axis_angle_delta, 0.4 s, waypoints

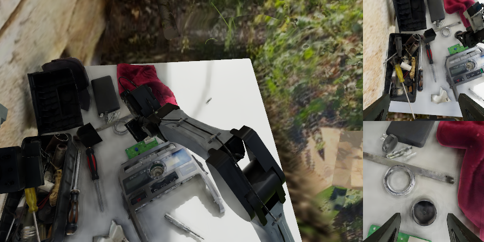R 478 77 46, 47 31 -83, 54 -84 0, 63. L 277 274 320, 48 0 -88, -2 -100 -1, 92. Camera 89 9 723, 48 -8 -87, -17 -99 0

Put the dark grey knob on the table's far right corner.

right position: 0.5 0.3 -2.6; rotation: -0.38 0.92 -0.07 1.0; gripper: 6.4
left position: 0.0 0.0 0.0
